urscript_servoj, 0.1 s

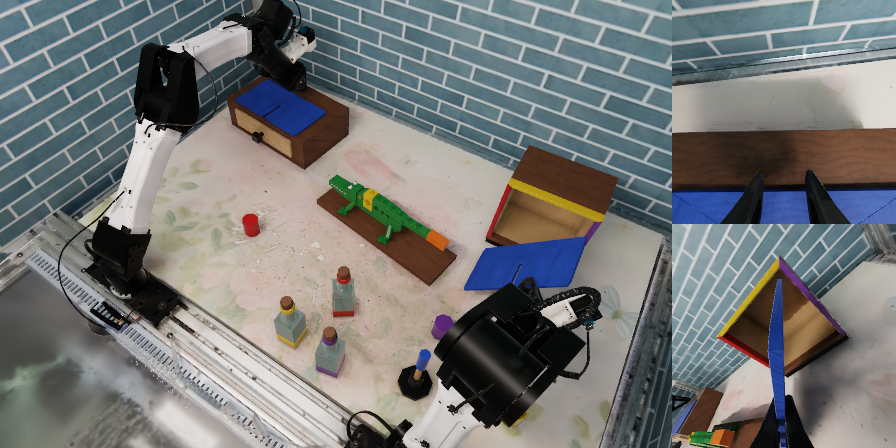R joints -16 98 12 78 -25 42, 366 -334 122, 98 16 -12, 3 -71 -71, 5. L joints 7 140 129 -46 7 11, 603 348 115, 55 -6 -83, -12 -99 0, 34. Camera -164 -296 817, 51 35 -78, 57 -82 0
servoj([-0.2713, 1.7181, 0.2149, 1.3678, -0.4287, 0.7336]) # right
rq_move(242) # right
servoj([0.1176, 2.4363, 2.2459, -0.8015, 0.1274, 0.1910]) # left
rq_move(163) # left

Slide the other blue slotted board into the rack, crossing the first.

servoj([-0.2472, 1.7334, 0.2962, 1.3013, -0.4030, 0.7363]) # right
rq_move(255) # right
servoj([0.1030, 2.4578, 2.2351, -0.7882, 0.1111, 0.1840]) # left
rq_move(161) # left
